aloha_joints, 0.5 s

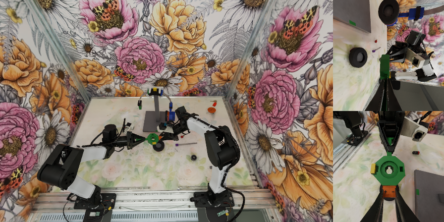R joints 22 107 72 -39 -55 -73, 303 -37 118, -14 82 -56, 98 19 5, 24. L joints -15 90 30 36 61 -66, 283 74 133, 20 -96 -20, 0 -20 98, 7. Camera -140 -58 887, 64 -1 -77, -1 -100 0
[-0.265, 1.579, 0.518, 0.627, 1.058, -1.159, 0.07, 0.381, 1.866, 1.264, -0.689, -0.953, -1.268, 0.25]

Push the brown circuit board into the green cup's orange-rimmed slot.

[-0.254, 1.580, 0.519, 0.608, 1.060, -1.158, 0.00, 0.380, 1.867, 1.269, -0.689, -0.929, -1.258, 0.39]
